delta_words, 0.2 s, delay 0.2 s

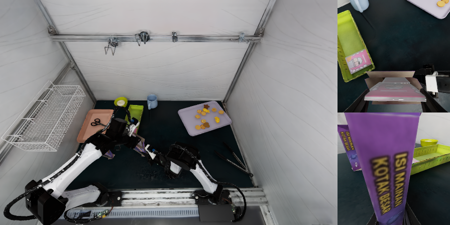R -146 881 386, -84 12 52, 53 1 85, 26. L -188 717 400, 33 78 53, 84 1 -54, 72. Camera 927, 1 78 63, 100 -1 0

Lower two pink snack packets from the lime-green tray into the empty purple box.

R right 0 tipaway 0 close 5 L right 5 down 1 away 8 tipaway 0 close 3
